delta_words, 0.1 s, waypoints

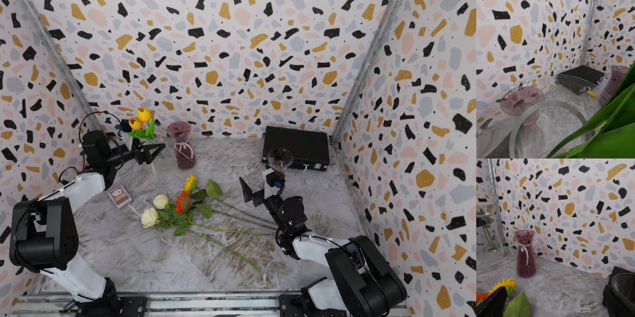R 69 638 476, -48 -14 86, 87 -5 48, 98. L -272 616 599, 77 7 64, 64 -9 -76, 62. Camera 888, 1 76 65, 100 -2 0

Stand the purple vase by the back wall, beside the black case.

R right 41 down 24 near 12 tipnear 4 cw 7 open 1 L left 22 down 27 away 18 tipnear 1 cw 1 close 40
